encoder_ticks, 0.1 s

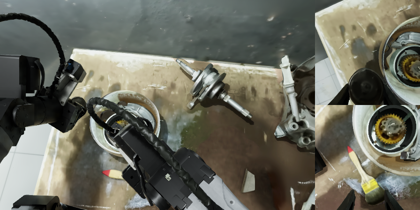R joints 58 84 58 -45 -6 -1, 157 51 114, 9 34 -94, 87 -49 -10, 45. L joints 11 66 44 -44 13 26, 260 245 121, 44 -14 -89, -30 -95 0, 49. Camera 93 -5 700, 35 8 -93, 22 -97 0
2705,3008,2714,1540,1977,2038,45,2178,2795,2550,1543,2192,2346,49

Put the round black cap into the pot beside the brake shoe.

2696,2954,2624,1650,1926,1931,44,2063,2800,2616,1500,2145,2237,5
